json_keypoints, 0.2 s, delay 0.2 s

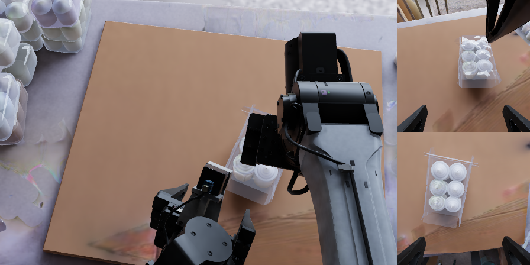R 339 -129 161, 23 -2 -97, -11 -99 0, 94. L 273 -26 117, 80 -25 -55, -30 -95 0, 94. Camera 54 -27 806, 43 5 -90, 11 -99 0
{"right": {"points": [311.7, -126.6, 278.1, 345.3, -72.5, 161.5, 332.3, -185.8, 161.0]}, "left": {"points": [177.7, 3.6, 183.7, 256.1, -80.6, 117.3, 290.3, 28.1, 117.5]}}

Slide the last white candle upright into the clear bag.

{"right": {"points": [310.9, -128.9, 279.7, 348.5, -75.7, 163.8, 335.4, -189.4, 163.9]}, "left": {"points": [177.7, 3.6, 183.7, 256.0, -80.9, 117.2, 290.4, 28.4, 117.6]}}
